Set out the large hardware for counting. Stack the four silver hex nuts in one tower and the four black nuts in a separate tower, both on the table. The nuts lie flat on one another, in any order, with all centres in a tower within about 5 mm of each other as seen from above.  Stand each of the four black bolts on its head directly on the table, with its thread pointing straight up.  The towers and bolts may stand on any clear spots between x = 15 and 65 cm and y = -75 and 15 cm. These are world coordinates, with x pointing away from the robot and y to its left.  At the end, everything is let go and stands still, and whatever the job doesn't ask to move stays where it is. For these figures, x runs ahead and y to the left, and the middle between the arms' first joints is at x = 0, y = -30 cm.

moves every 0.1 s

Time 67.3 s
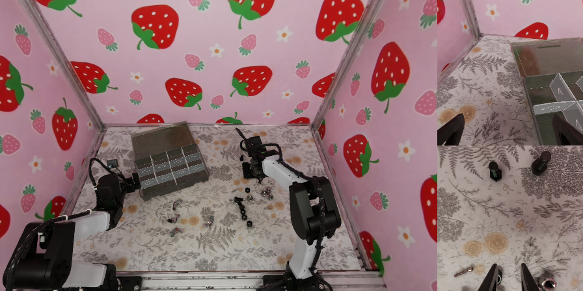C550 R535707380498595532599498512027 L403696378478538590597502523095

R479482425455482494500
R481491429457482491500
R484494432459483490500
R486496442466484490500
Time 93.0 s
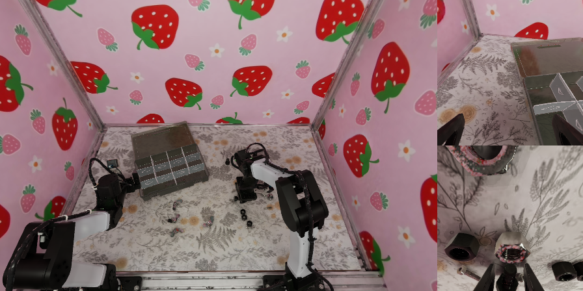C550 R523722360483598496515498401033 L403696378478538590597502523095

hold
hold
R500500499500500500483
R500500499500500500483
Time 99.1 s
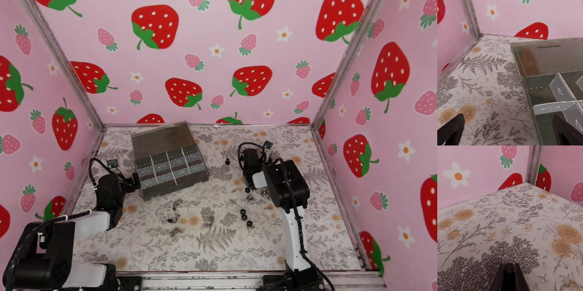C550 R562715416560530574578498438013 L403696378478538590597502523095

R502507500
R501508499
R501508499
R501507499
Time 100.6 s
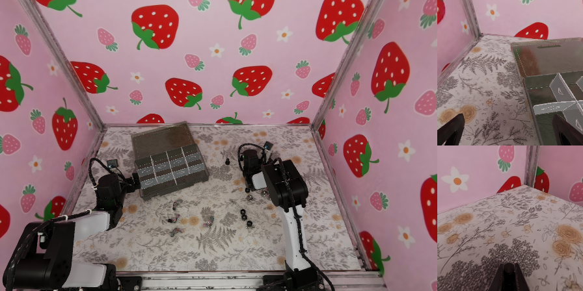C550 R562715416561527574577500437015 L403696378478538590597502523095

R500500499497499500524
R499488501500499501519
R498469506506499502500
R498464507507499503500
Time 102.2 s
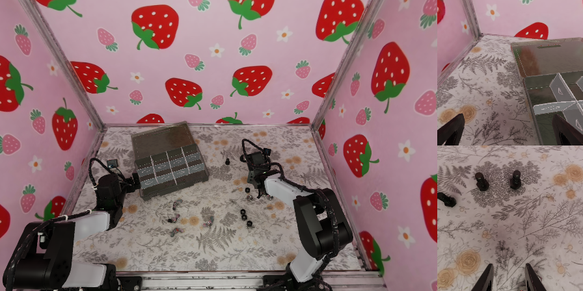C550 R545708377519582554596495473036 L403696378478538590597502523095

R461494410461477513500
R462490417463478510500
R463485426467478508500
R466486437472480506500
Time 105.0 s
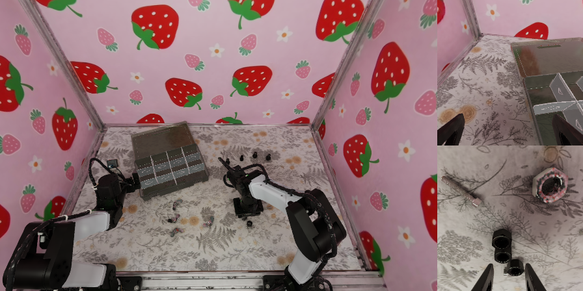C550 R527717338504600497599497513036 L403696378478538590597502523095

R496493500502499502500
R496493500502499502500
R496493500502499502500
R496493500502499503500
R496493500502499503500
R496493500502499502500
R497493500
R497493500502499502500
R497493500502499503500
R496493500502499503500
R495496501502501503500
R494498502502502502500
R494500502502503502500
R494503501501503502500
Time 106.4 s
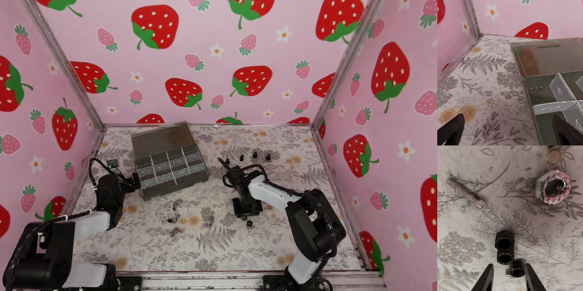C550 R526717339503600498599497512036 L403696378478538590597502523095

R495505500501502502500
R496505500
R496504500
R496505501
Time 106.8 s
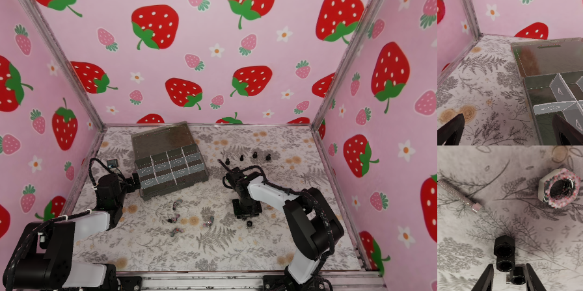C550 R526720339503600497599497512036 L403696378478538590597502523095

R496504501
R496504500
R496502501
R496502501
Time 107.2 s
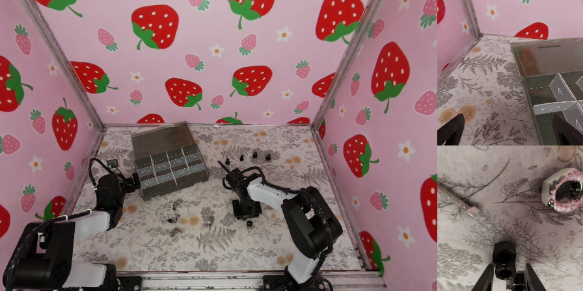C550 R526722339503600498599497512036 L403696378478538590597502523095

R496501500
R496499500
R497498500
R497498500
R497498500
R497498499
R497498499
R497498499
R497497500
R497497500
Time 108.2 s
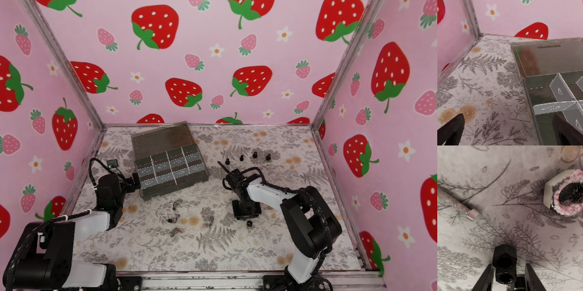C550 R526722339503600498599497511036 L403696378478538590597502523095

R497497500
R497497500
R497497500
R498497500
R498497500
R499498501
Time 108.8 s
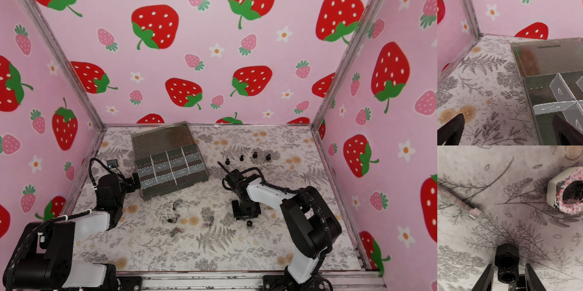C550 R525722338502600497599498511036 L403696378478538590597502523095

R499497501
R499498501
R499497501
R499497501
R499498501
R499498501
R500497501
R500497501
R500498501
R500498501501500501476
R500498501501500501476
R500497501501500500486
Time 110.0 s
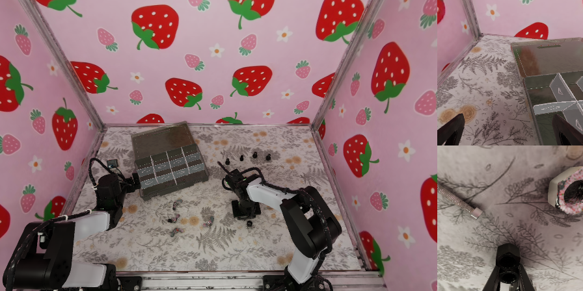C550 R525722338502600497599498511020 L403696378478538590597502523095

R500498501501500500492
R500498501501500500492
R500497501501500501492
R497490505503500502490
R494483510506500504490
R495479507506500504490
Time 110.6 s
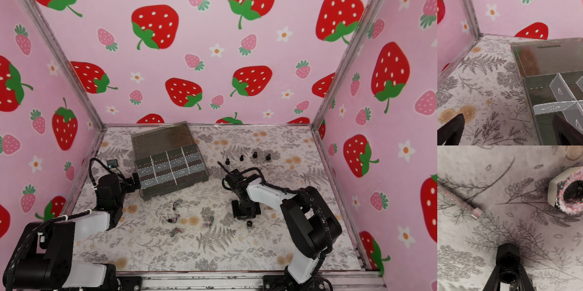C550 R525722338502600498599498511020 L403696378478538590597502523095

R496475505505500503490
R498468502503500502490
R500463499
R501460502501502500490
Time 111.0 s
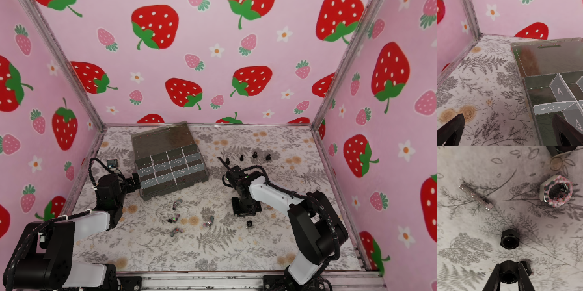C550 R524715339500600501599500511020 L403696378478538590597502523095

R501460504501504500490
R499469511501507501490
R499478516501509501490
R501495515500509501490
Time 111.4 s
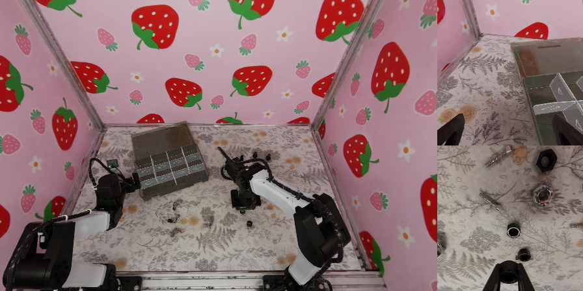C550 R523707342499600502600501507020 L403696378478538590597502523095

R503510513498509499490
R505520506497506498490
R503522504498504499490
R503517502499503499490
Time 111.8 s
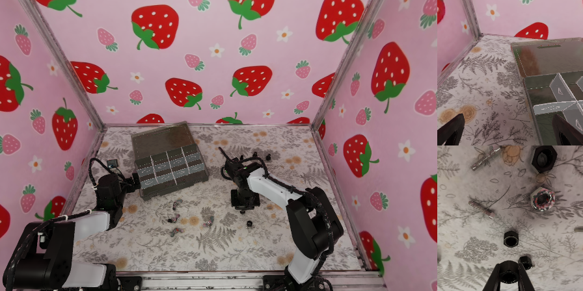C550 R523712343501600498600499501020 L403696378478538590597502523095

R504513501
R503507503
R503503503
R502501503
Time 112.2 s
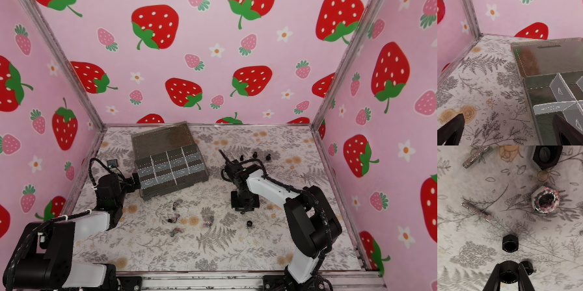C550 R524714343501600498600499500020 L403696378478538590597502523095

R503501503
R503501502
R503501502
R503501502
R503501502
R503501502
R503501502
R503501502
R502501501
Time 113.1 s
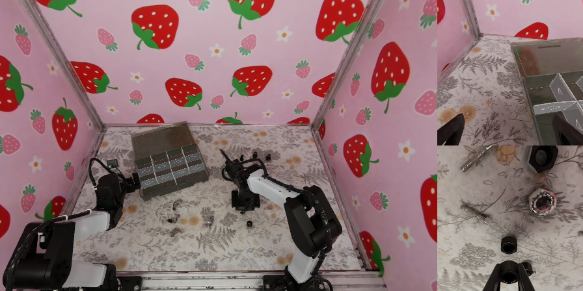C550 R524714344501600498600499499020 L403696378478538590597502523095

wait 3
R500502501
R500504503
R500506504
R500508505
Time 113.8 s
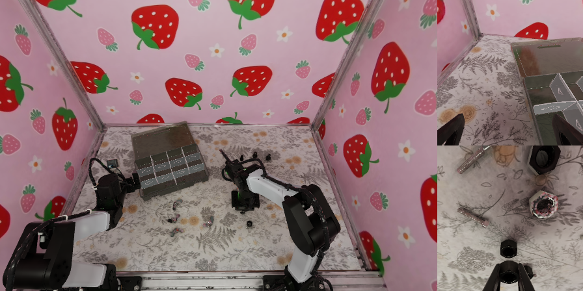C550 R524716344501600498600499498020 L403696378478538590597502523095

R499507505
R499506503
R500505502
R500505501
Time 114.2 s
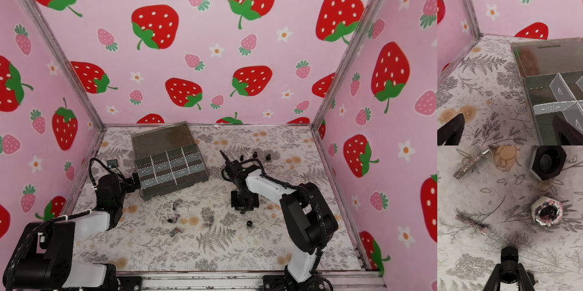C550 R524718345501600498600499498020 L403696378478538590597502523095

R500504501
R500504501
R500503501
R501502500
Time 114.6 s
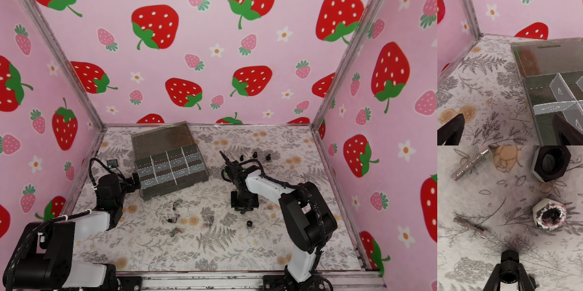C550 R524719345501600498600499498020 L403696378478538590597502523095

hold
hold
hold
hold
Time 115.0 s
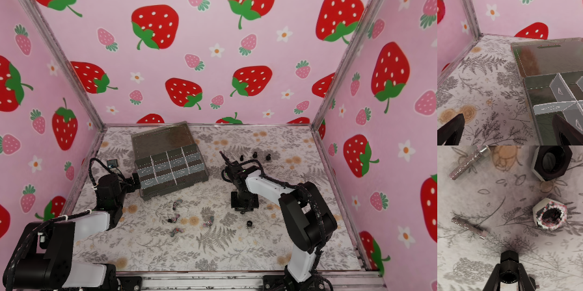C550 R524719345501600498600499498020 L403696378478538590597502523095

R500500500500499500517
R500500501500499500517
R500500501500499500512
hold
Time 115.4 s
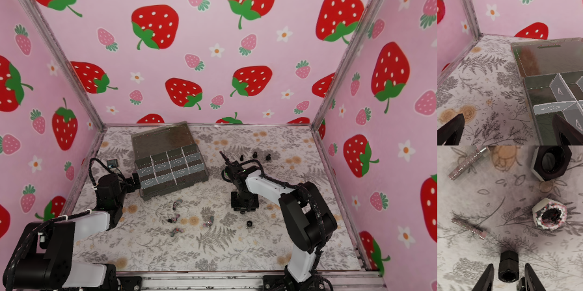C550 R524719345501600498600499498035 L403696378478538590597502523095

hold
hold
R498492505503499501500
R495484509506499503500
R496480508505500503500
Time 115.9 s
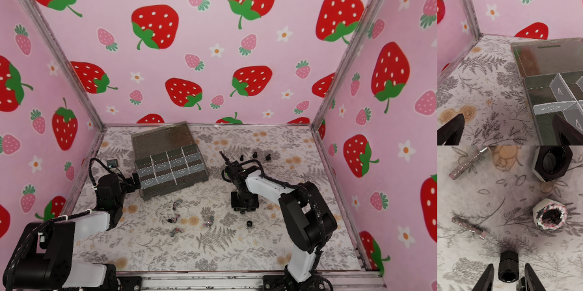C550 R524719345501600498600499499035 L403696378478538590597502523095

R496477507504500502500
R498468508504501502500
R501462508503501501500
R506461516502504501500
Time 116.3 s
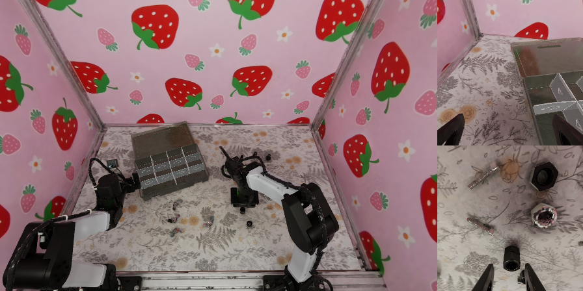C550 R523715347500600500600500498035 L403696378478538590597502523095

R510464524501506500500
R513473533501508500500
R514486537499509500500
R513497536498509499500
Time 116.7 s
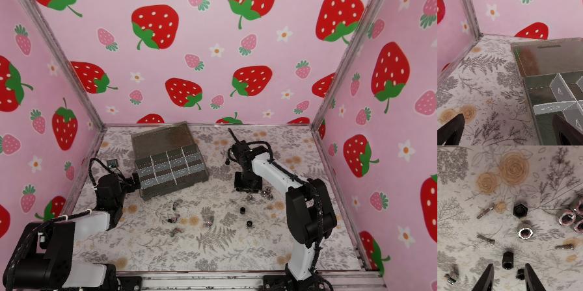C550 R527706360498600503599502488035 L403696378478538590597502523095

R512500535498509499500
R508506528499507499500
R506512522498506499500
R504518511498504499500
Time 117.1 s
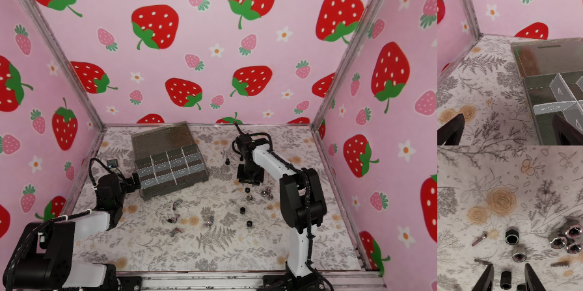C550 R530710369500600500598500481035 L403696378478538590597502523095

R501520505498502499500
R500514502
R500511499499501500500
R500507499
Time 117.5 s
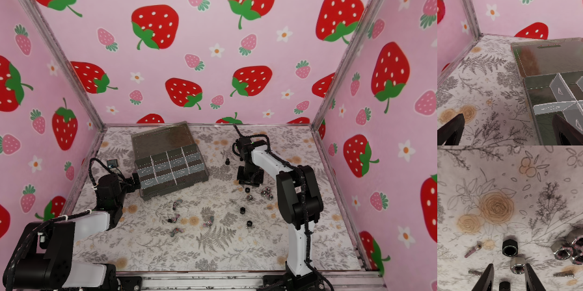C550 R531714369500600498598499480035 L403696378478538590597502523095

R500505499
R500503499
R500502499
hold
R500502499
R500502499
R500502499
hold
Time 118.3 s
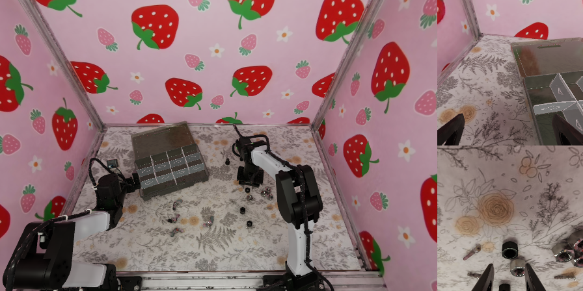C550 R531715369500600498598499480035 L403696378478538590597502523095

hold
hold
hold
hold
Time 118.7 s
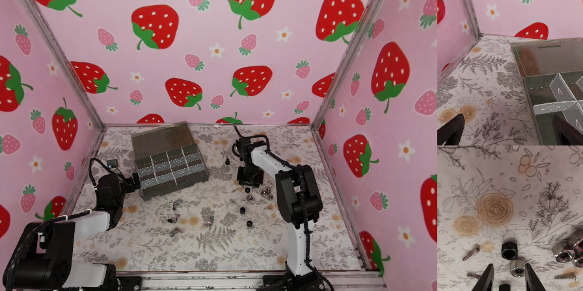C550 R531715369501600497598499480035 L403696378478538590597502523095

R500503500
R500506501500499500500
R500506501
R500507501
R499507501
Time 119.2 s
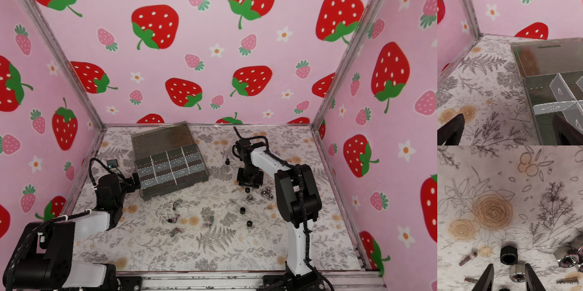C550 R531718369501600497598499480035 L403696378478538590597502523095

R499506501
R499507502
R499507501
R499506501
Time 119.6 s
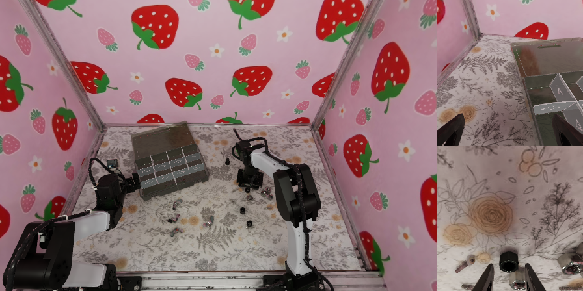C550 R531720369501600497598499480035 L403696378478538590597502523095

R500505501
R499504502
R499504501
R500504501
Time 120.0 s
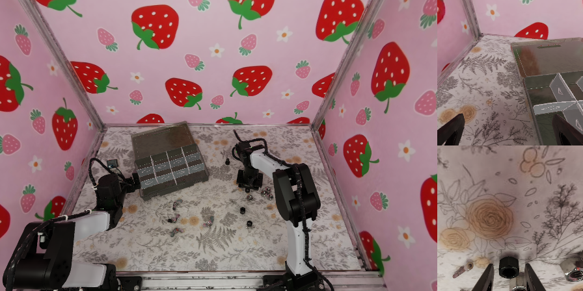C550 R531721369501600497598499480035 L403696378478538590597502523095

R500503501
hold
hold
hold
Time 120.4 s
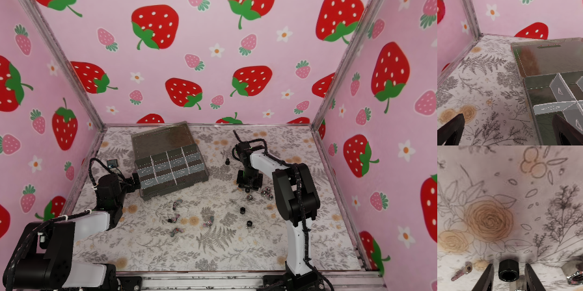C550 R531722369501600497598499479035 L403696378478538590597502523095

hold
R500500500500499500476
R500500500500499500476
R500500500500499500487
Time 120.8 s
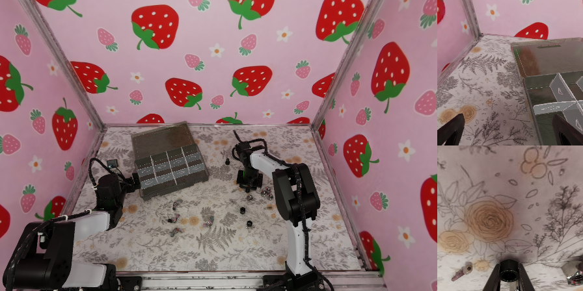C550 R531722369500600497598499479020 L403696378478538590597502523095

R500500500500499500492
R500500500500499500492
R500500500500499500492
R498490505503499501490
R497481509507499502490
R497477508506499502490
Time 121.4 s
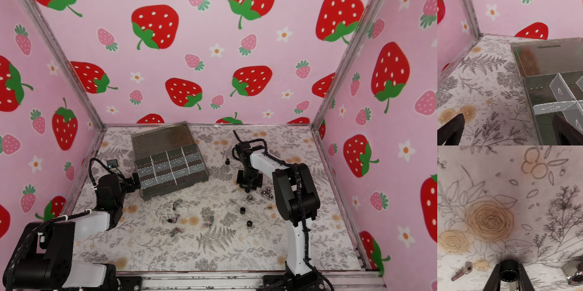C550 R531722369500600497598499480020 L403696378478538590597502523095

R497473507505499501490
R497462501504499501490
R496451497504498501490
R494445484504495501490
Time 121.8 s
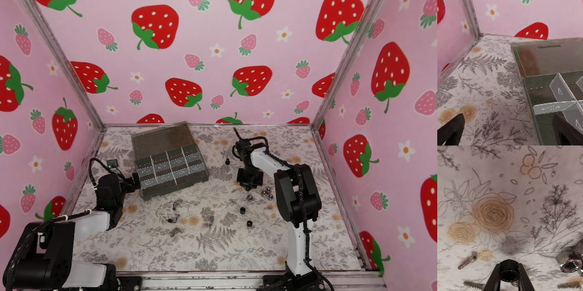C550 R531718369500600498598499480020 L403696378478538590597502523095

R491443473504493501490
R487451463504490501490
R484464455503488501490
R486480453502488500490
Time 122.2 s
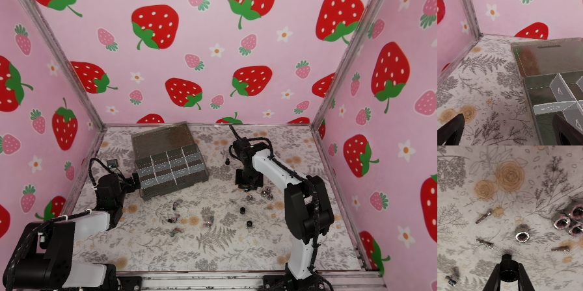C550 R527705361499600502599501488020 L403696378478538590597502523095

R487489456502489500490
R490499465501491500490
R492506473501493500490
R494511486501496500490
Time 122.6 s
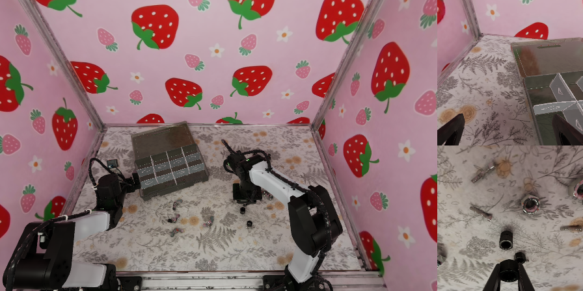C550 R525708346501600497600499499020 L403696378478538590597502523095

R496513494
R496508500503499501490
R497505501502499501490
R496500501
